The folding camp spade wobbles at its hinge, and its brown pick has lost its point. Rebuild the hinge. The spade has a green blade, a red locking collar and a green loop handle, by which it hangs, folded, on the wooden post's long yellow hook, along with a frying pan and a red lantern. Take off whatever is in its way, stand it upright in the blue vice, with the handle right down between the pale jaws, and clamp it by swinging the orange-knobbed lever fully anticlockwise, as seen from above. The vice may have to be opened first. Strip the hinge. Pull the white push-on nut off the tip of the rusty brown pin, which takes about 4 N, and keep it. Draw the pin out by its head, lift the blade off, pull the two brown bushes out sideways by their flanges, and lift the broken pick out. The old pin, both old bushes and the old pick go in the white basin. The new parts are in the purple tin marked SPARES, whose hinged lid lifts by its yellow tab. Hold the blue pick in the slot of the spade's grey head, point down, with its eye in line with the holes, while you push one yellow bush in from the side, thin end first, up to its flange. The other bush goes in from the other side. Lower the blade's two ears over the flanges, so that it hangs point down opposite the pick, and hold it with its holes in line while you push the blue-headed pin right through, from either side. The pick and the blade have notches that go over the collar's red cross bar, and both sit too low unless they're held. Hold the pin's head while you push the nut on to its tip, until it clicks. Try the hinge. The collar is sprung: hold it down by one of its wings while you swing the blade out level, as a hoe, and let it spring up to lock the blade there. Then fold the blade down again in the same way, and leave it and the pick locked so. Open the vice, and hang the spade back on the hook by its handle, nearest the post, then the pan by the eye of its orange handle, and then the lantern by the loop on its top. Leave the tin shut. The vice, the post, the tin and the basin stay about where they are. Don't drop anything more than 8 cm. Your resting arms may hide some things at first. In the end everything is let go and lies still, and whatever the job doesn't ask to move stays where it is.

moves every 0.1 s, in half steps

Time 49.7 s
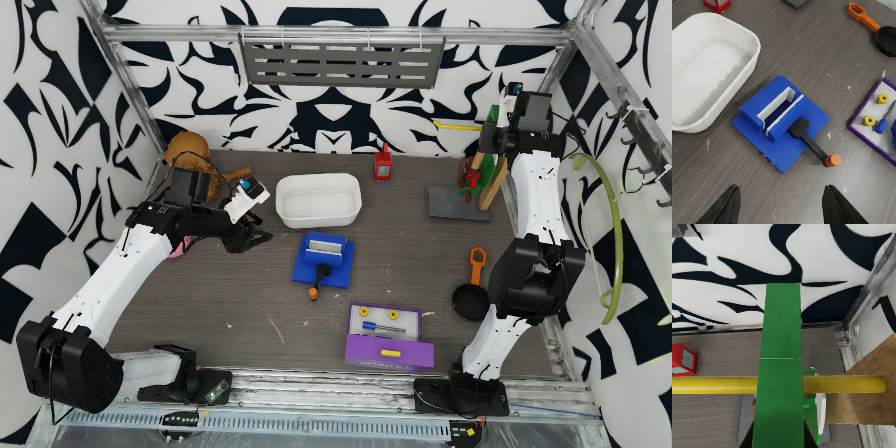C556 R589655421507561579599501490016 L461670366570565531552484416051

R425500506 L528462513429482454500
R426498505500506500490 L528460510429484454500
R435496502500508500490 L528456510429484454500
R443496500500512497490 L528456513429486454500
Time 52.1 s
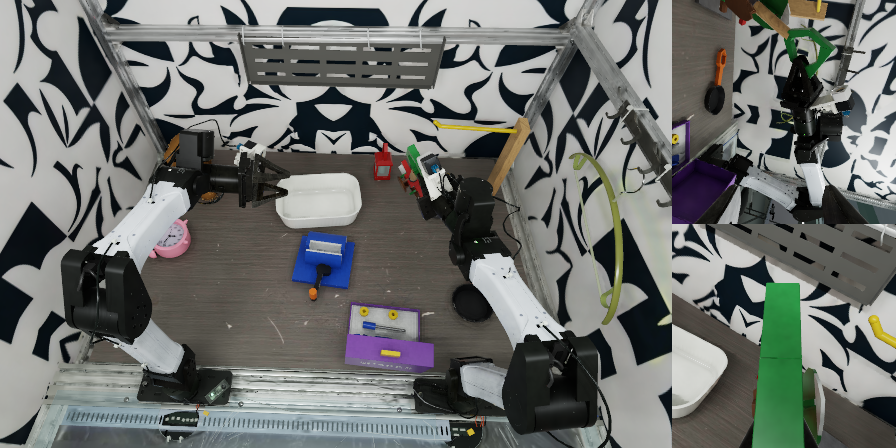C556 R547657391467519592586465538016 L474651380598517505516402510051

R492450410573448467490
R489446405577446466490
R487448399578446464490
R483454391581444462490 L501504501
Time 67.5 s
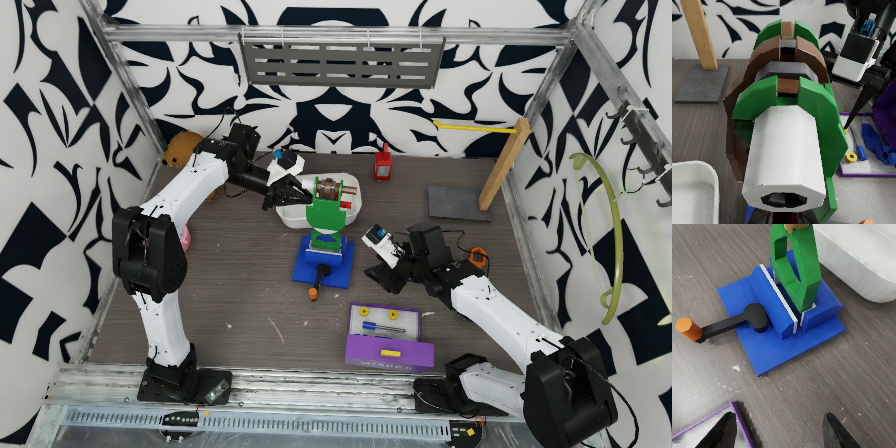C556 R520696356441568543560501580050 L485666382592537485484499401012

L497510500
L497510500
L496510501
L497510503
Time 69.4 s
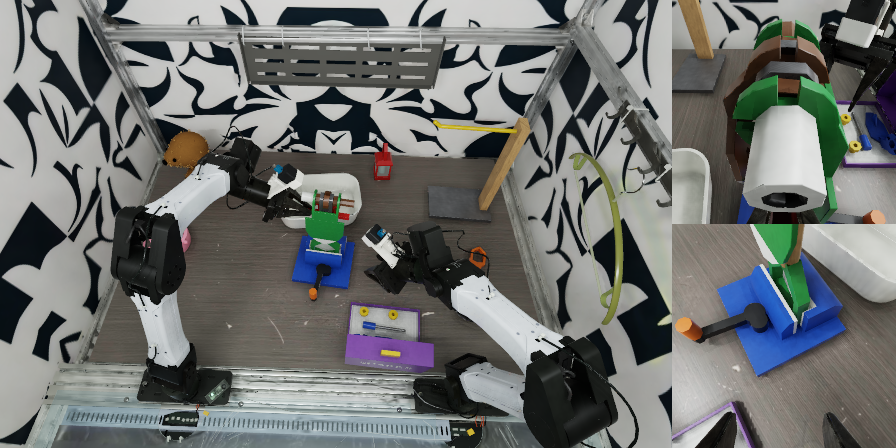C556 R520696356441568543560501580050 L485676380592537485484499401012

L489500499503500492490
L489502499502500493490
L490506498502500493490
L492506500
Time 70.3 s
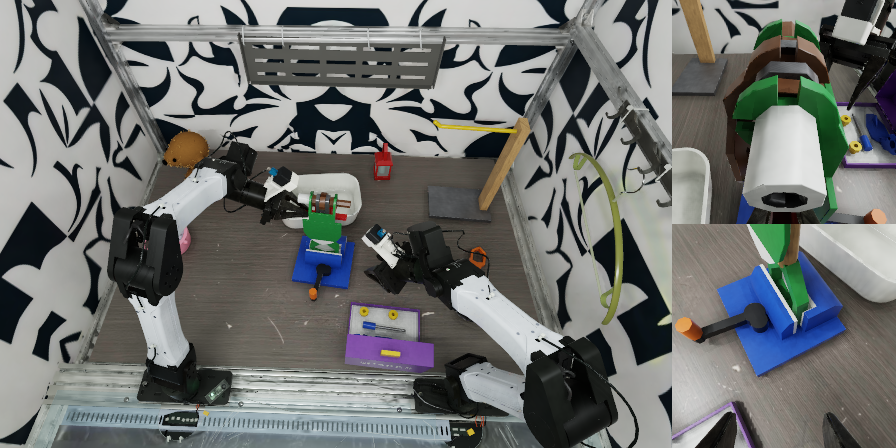C556 R520696356441568543560501580050 L483676380593534486485500401012

hold
hold
hold
hold
R492462512520484493500 L500502500500500500515
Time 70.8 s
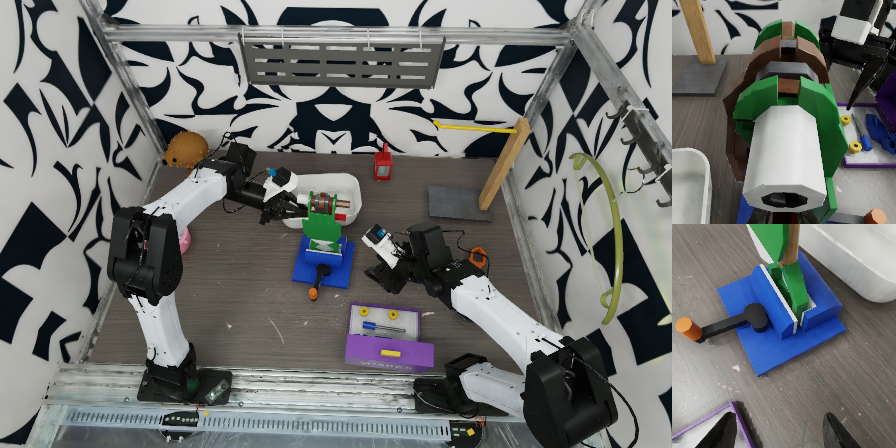C556 R520696356441568543559500581050 L483676380593533486484501401013

R483424523541468482500 L500502500500500500515
R475386538558460480495 L500502500500500503513
R471368545565456482495 L497514503497498508500
R471384542565456482493 L464510505494494511500
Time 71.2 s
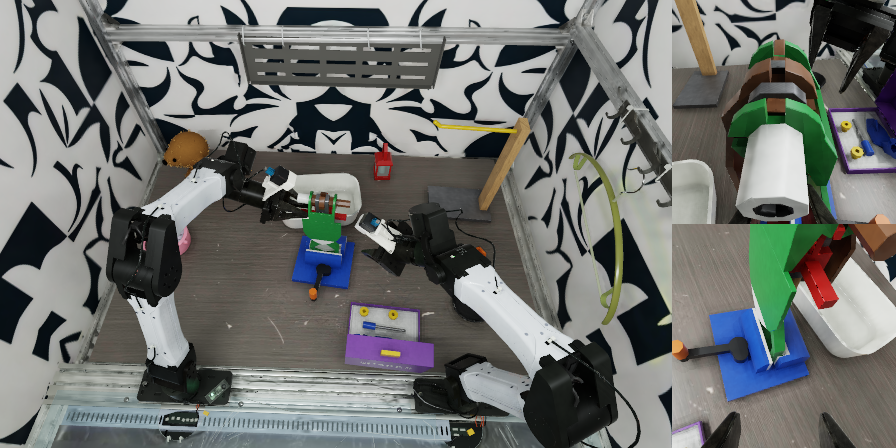C556 R516678363437559551544473586044 L483674380594530485483504402026

R471400540562456482500 L433502509494492511500
R470416535562454482494 L429506502495476515500
R466420536565454485500 L444518489495462518500
R471428540562460488494 L472538460490452522500
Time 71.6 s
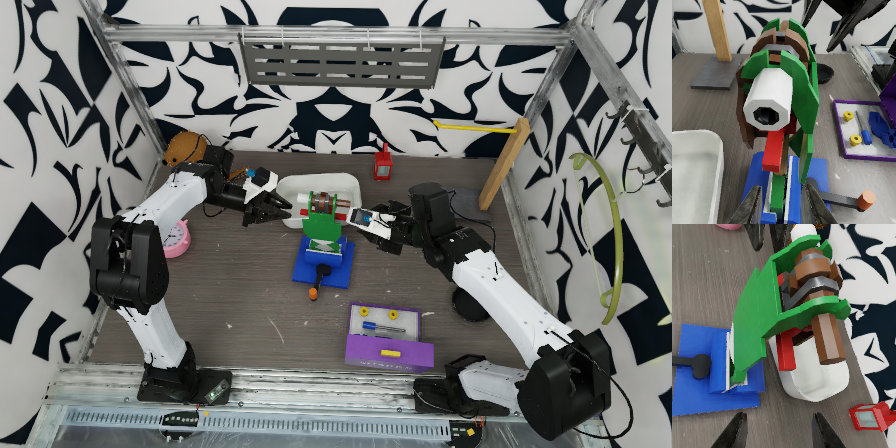C556 R512668369431551552522447581037 L472675377594533496495501400026

R474434543556464490500 L491536463493446522500
R481448530539476495500 L501550472492432524505
R489460518526484499500 L507568478489422523505
R493470504515490502500 L508584479488414522500
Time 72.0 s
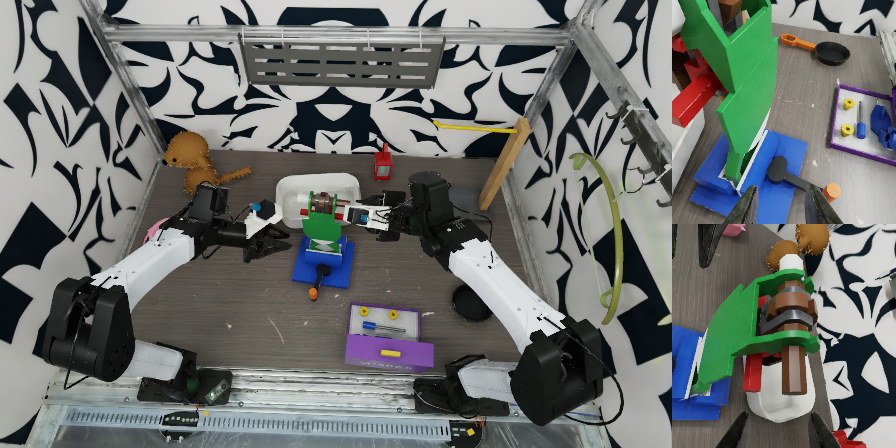C556 R510664373428546552511433574034 L473683362588544515518497402030

R494474503511492503500 L506584486490412522500
R496476504508496503500 L503578497493412519500
R498476504508496503500 L500572503495414518500
R498480504506498503500 L495566507496416517500
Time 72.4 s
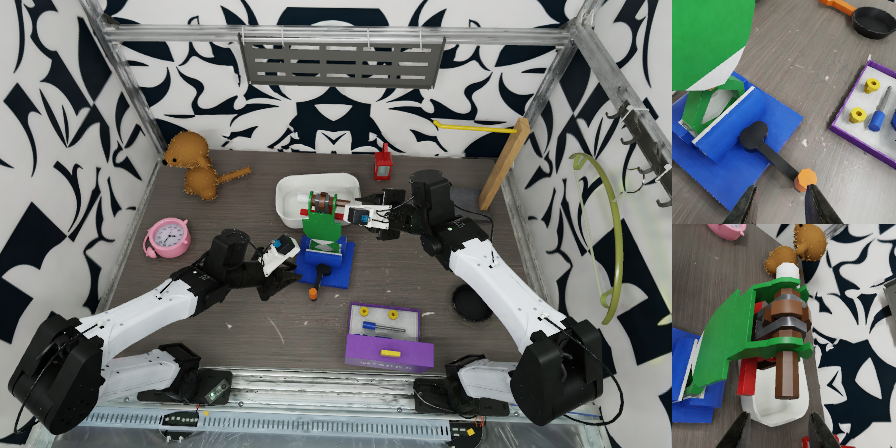C556 R509662373427543552510431572034 L477698351575556535545495411031

R499486501 L491562505496416514500
R497494500 L502564487499430514506
L511566471501446516506
L503544489502458511500
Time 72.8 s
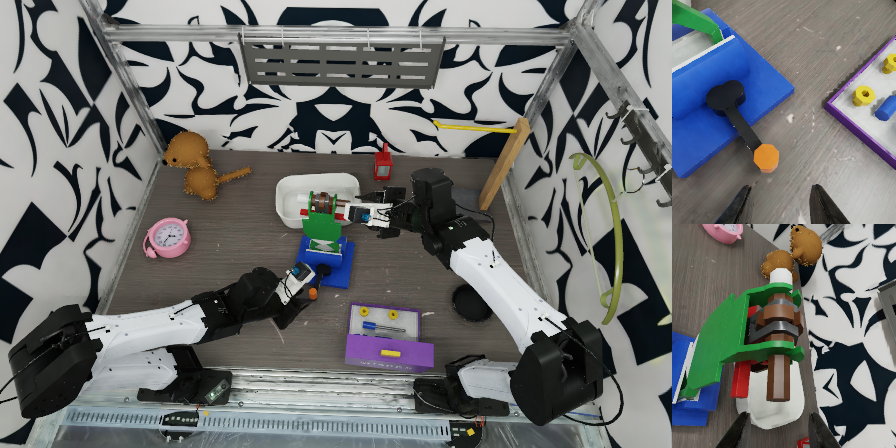C556 R509660373426542552510430571034 L482709340562565543559497420036

L489524518505462506500
L481502539508466500500
L484500533508474500500
L486504526507480502500
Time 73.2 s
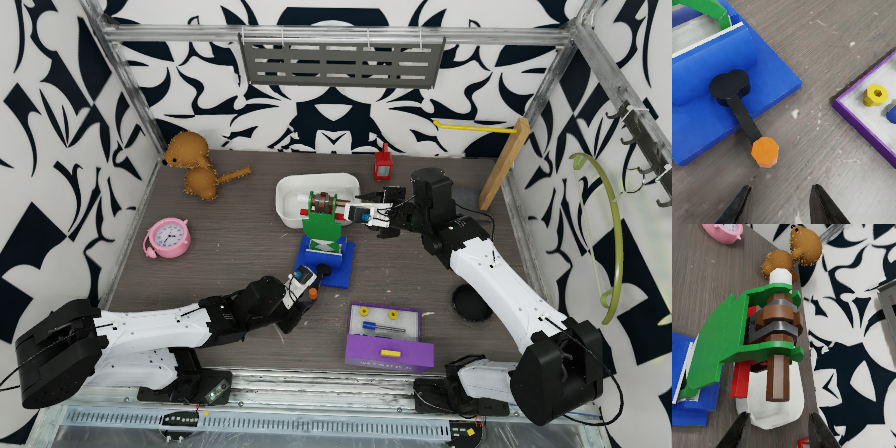C556 R509660373426542552510430571034 L482710341558565549566498425036

L488504522506484503500
L489504518506486503500
L491502514504490502500
L494500508504494502500
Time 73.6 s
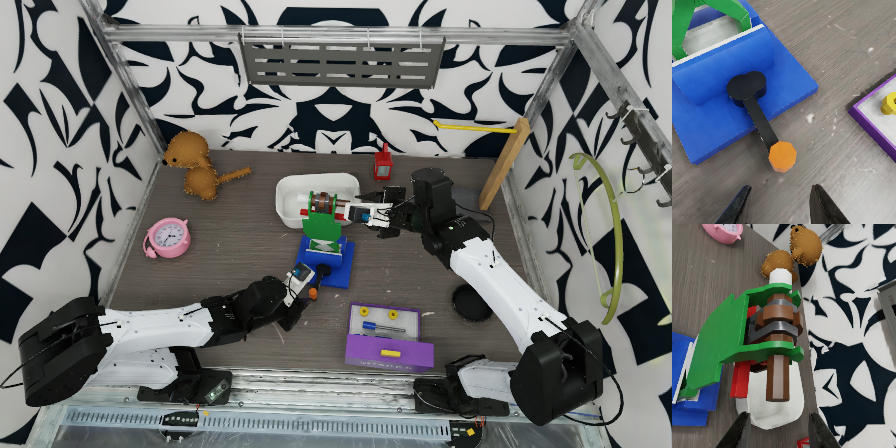C556 R509660373426542552510430571034 L481710343554565554571500429036

L497500506
hold
hold
hold
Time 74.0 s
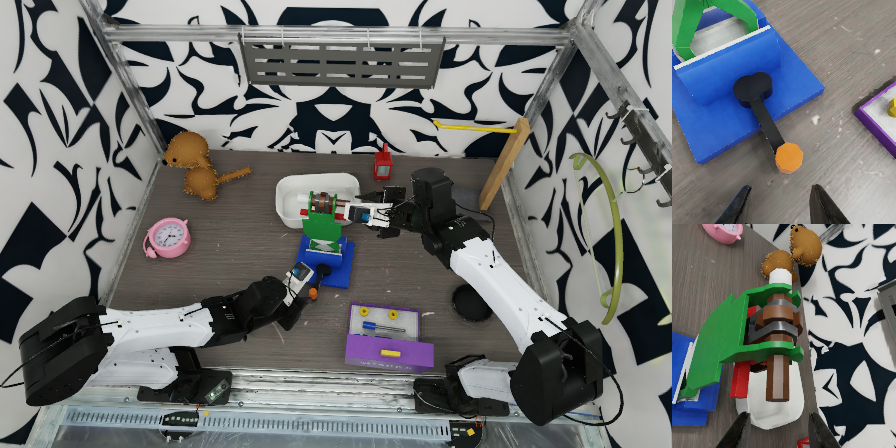C556 R509660373426542552510430571034 L480710344553565555572501430036

hold
L525508513502496496500
L550516528503492492500
L549522531502494493500
L545508532503496492500
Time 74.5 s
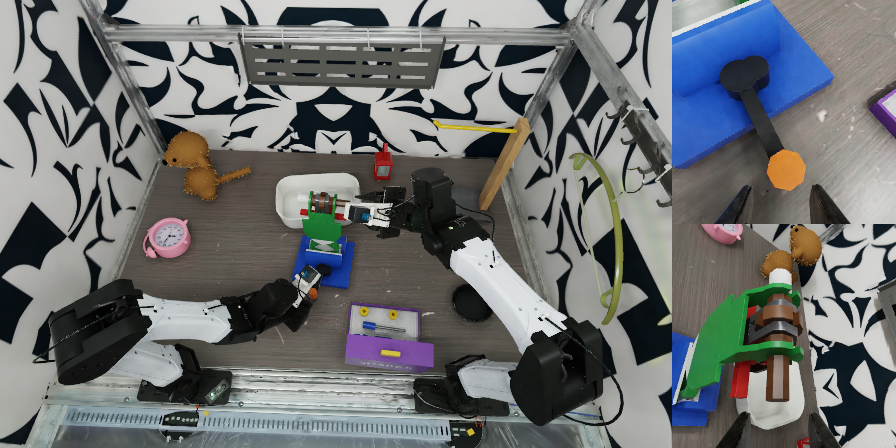C556 R509660373426542552510430571034 L483718346549568554573502432036

L535486527506498489500
L526484520503498492500
L518484514502498493500
L512486511
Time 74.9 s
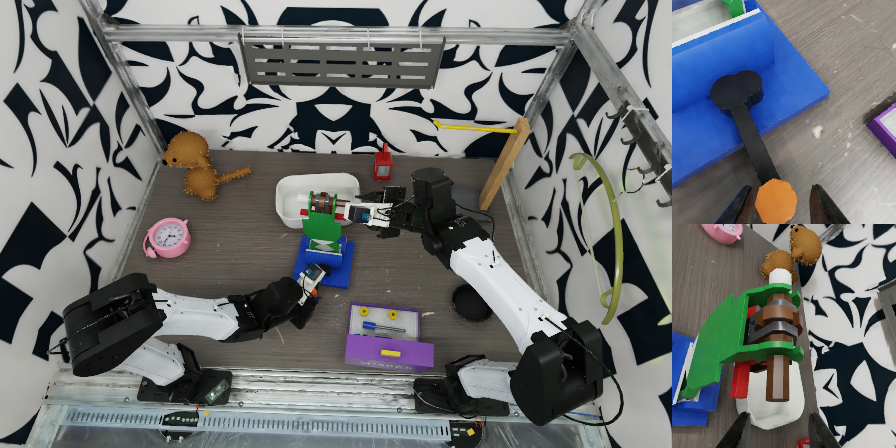C556 R509660373426542552510430571034 L486718347550566555573501432036

L509486510
L509488510
L509488510
L509488510
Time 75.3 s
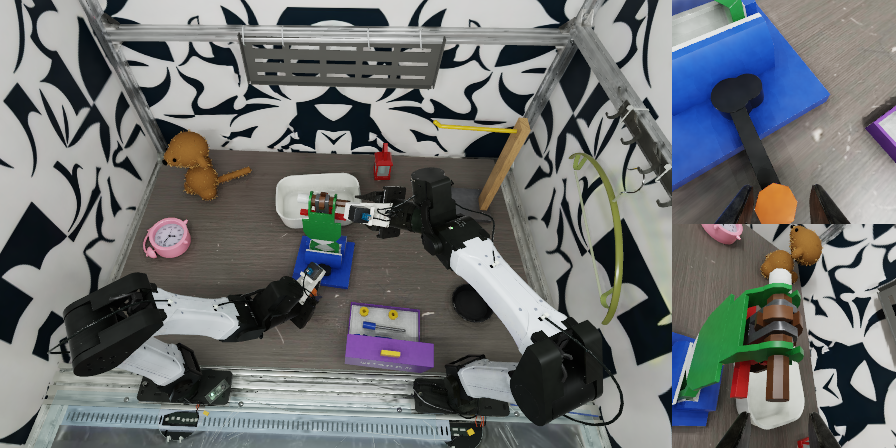C556 R509660373426542552510430571034 L486718348551566556573501432036

L507490507
L506494503
hold
hold
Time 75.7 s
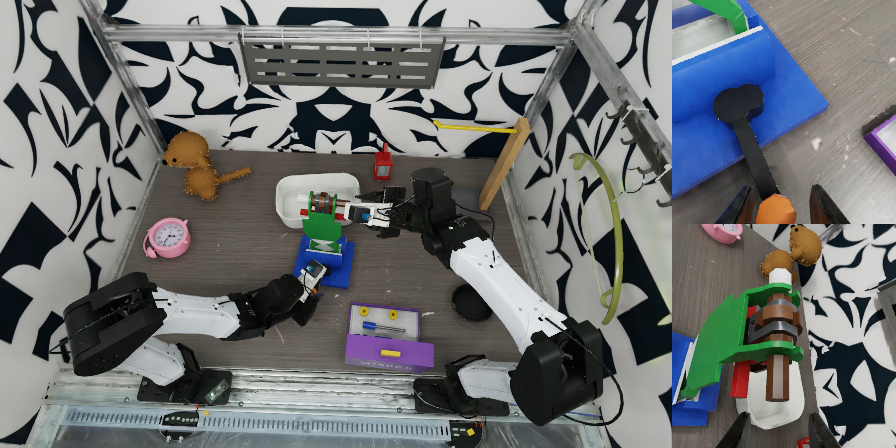C556 R509660373426542552510430571034 L487716349551565556574500433036

hold
L499502499500502500464
L499502499500502500464
L499502499501502501483
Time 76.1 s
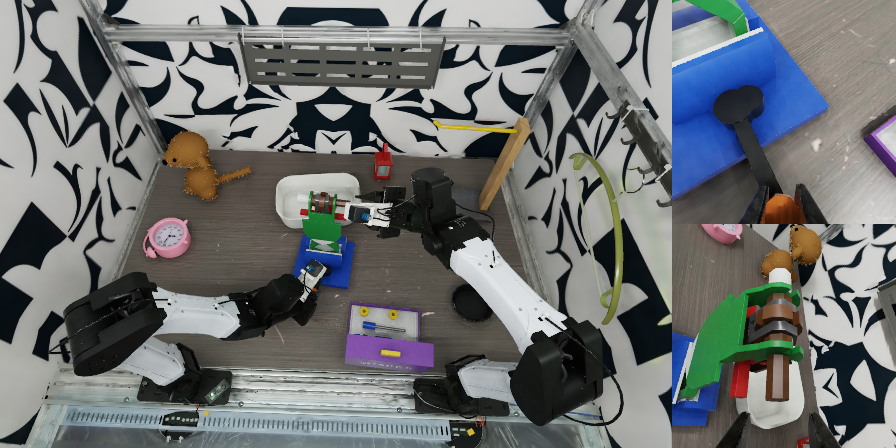C556 R509660373426542552511430571034 L487716349551565556574500433018

L500502497500502500483
L500502497500502500483
L520502498500500500490
L538502498
L557502500
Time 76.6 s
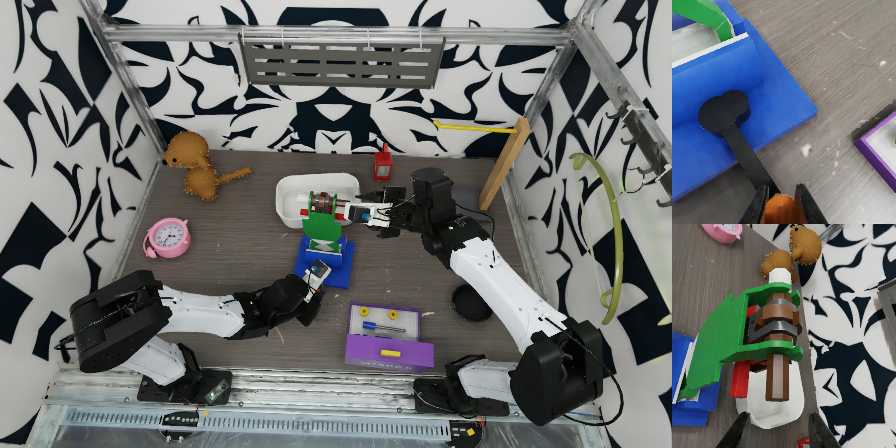C556 R509660373426542552511430571034 L491716348553565555572500431019

L558502507
L553502514500494503490
L551504521
L547504528
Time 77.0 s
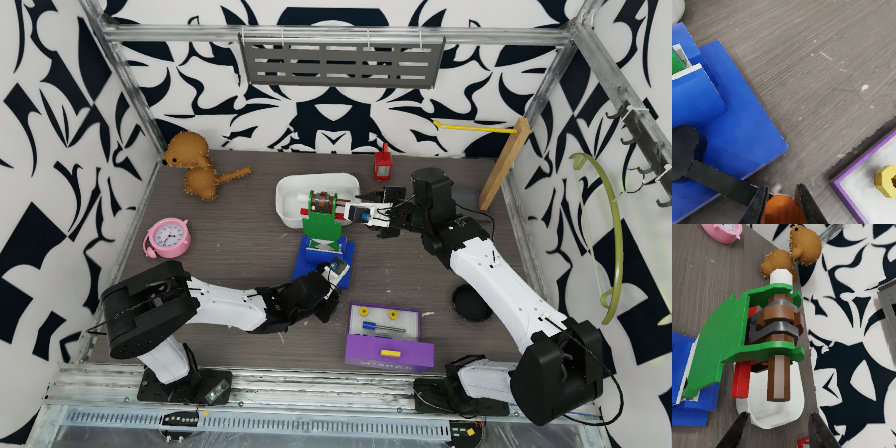C556 R509660373426542552511430571034 L501716351553565555572500431019

L542504535500496503490
L536504540
L536504543
L529504547
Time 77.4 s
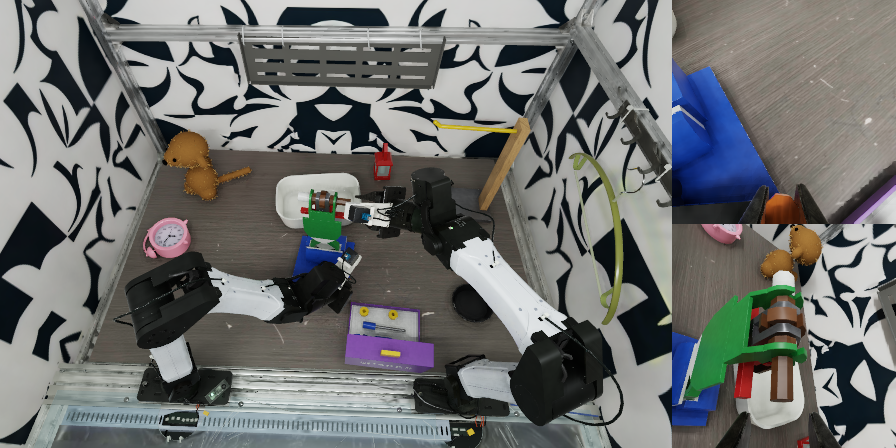C556 R509660373426542552511430571034 L508716357552564556573500432019

L522504545
L518504541
L510504534
L505504530
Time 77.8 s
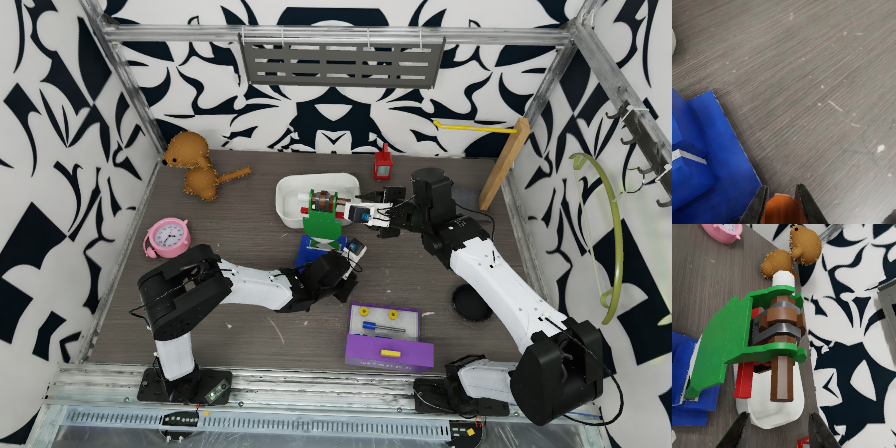C556 R509660373426542552511430571034 L511716363552565556573500432019

L504504526
L503504524
L501502526
L501502526
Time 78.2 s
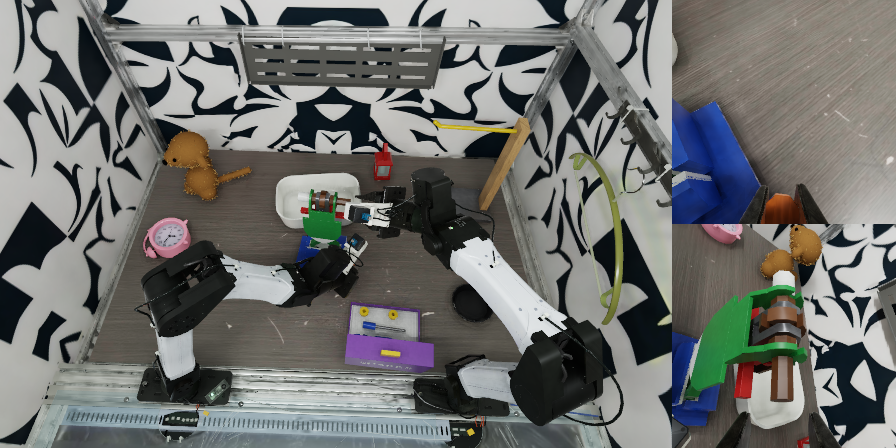C556 R509660373426542552510430571034 L511716366552565555573500431019

L502502523
L500502518
L500502518
L499502517
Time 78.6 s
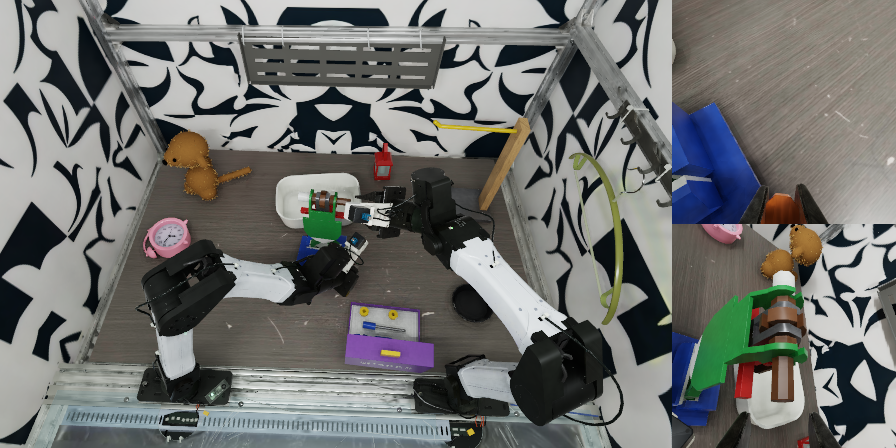C556 R509660373426542552510430571034 L511716366553565554572500431019

L500502518
L500502518
L500502518
L499502517
L500502518
L499502517
L499502517
L499502517
L500502518
L499502517
R479508519503500500500 L499502517501496501521
R457514539504500502500 L499502517501496501521
R451518541 L499502517501496501517
R457514533504500502500 L500500506
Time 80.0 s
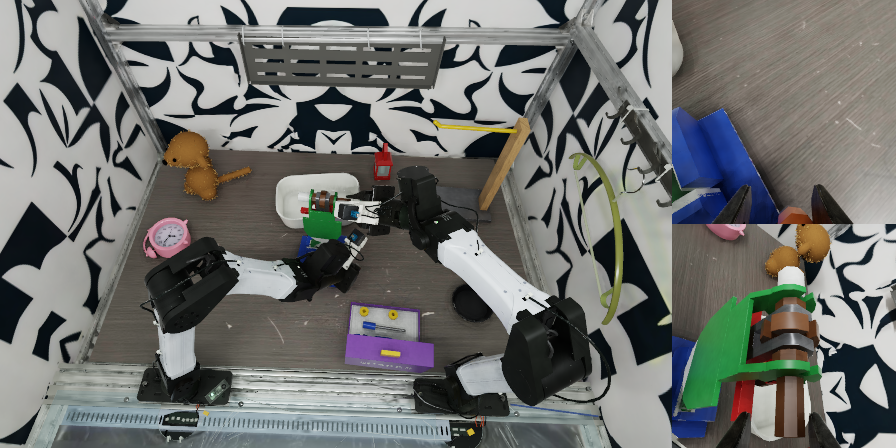C556 R504666378426545551509432573034 L511717369551565555573500432038

R475498520506500503500 L488480468501506501500
R484486512507500505500 L472462436500510503500
R488486508507500505500 L454432428503526492500
R491488505506500503500 L448404431507540481500
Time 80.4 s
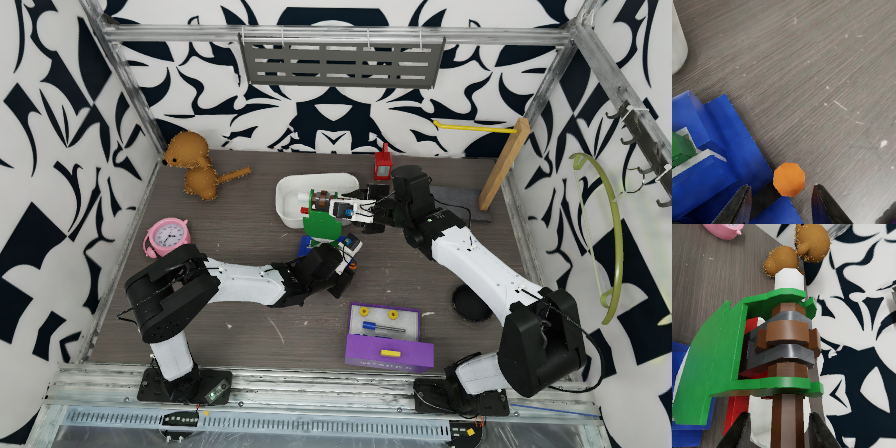C556 R502666379426544551509432572034 L506711362555564553570500428038

R493490504 L440396454512552468500
R494492503 L432398472513560461500
R494492503 L432408478513562461500
R494492503 L439410471513564461500
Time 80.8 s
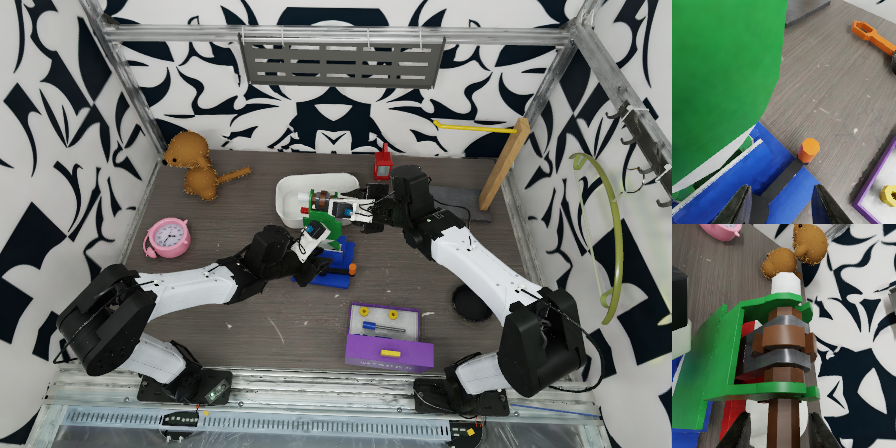C556 R502665379426543552510431572034 L492696364574550545555493417038

R497496503 L447410465513566461500
L447412462513566461500
L448414463515566460500
L448412466515566460500
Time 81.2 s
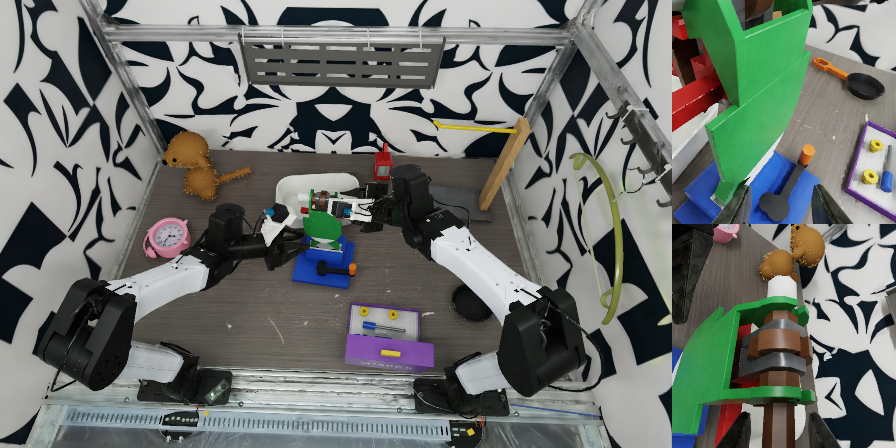C556 R501665380426542552510430571034 L481685367588534532537490408038

L455398486518564457500
L460390506519564459500
L476402533518558463500
L488408549516554467500
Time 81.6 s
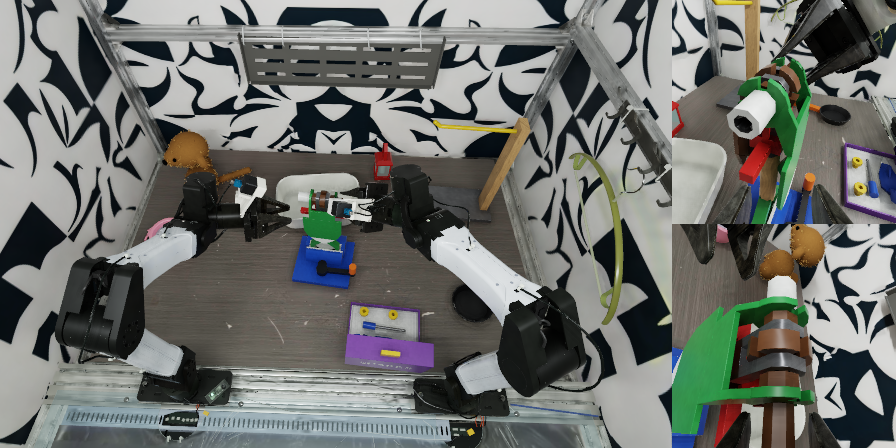C556 R501665380426542552510430571034 L473669377599511512513496401038

L500436548510544475500
L503458543504532480500
L504476513499522487500
L502484493499516493500
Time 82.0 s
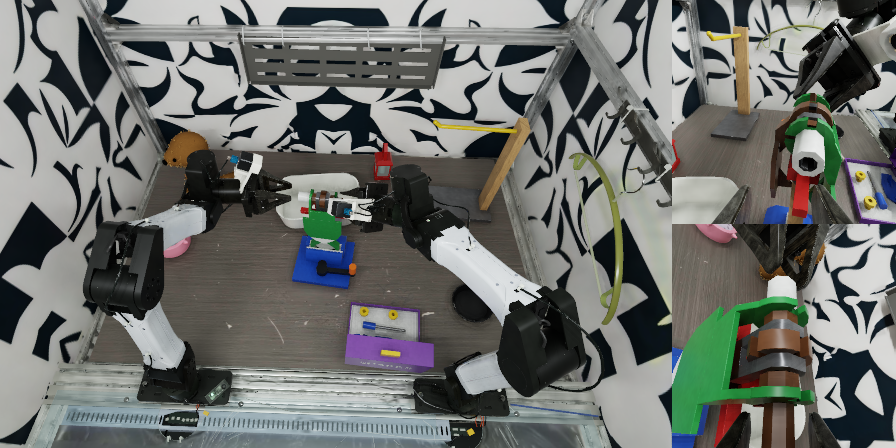C556 R501665380426542552510430571034 L473664386600501500500498400038

L500480482500512497500
L498484483499510499500
L498488486497508500500
L499490487497506500500
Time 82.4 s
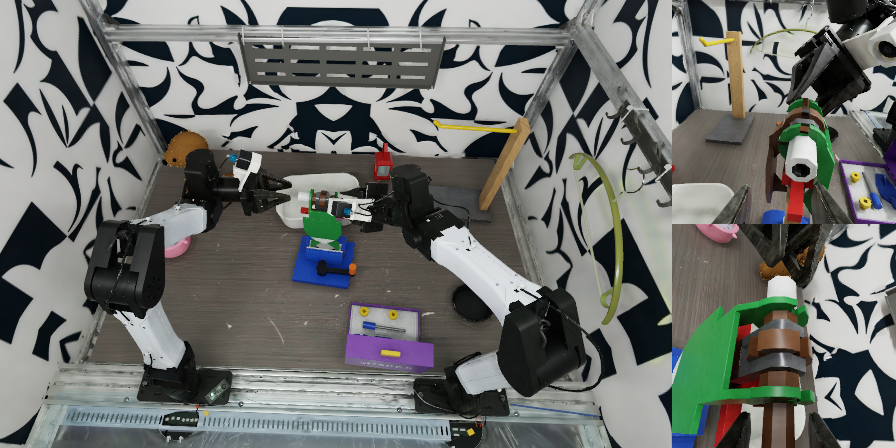C556 R501665380426542552510430571034 L473663385600500497497499400038

L499492490
L500494492
L499494493
L500494494
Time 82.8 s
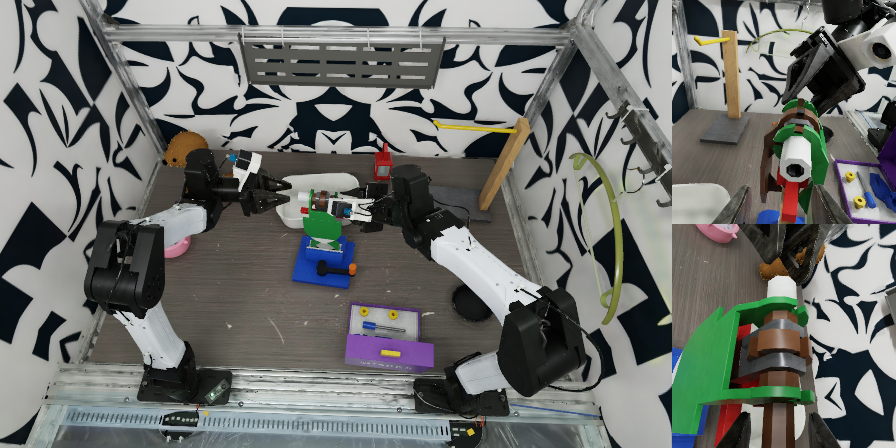C556 R501665380426542552510430571034 L473663384600500495495498400038

L499494496
L500496497
hold
hold
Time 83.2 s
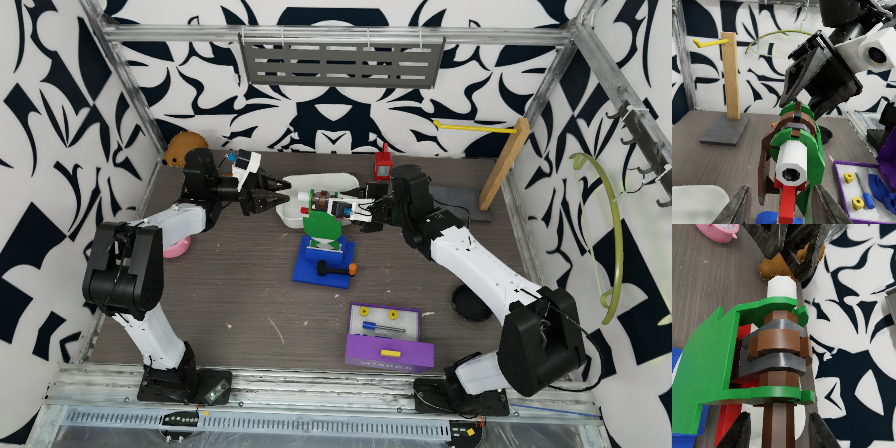C556 R501665380426542552510430571034 L473662384600500495495498400038

hold
L523506490500514500500
L545512481500528500500
L555512486500524500500
L556520493497516500500
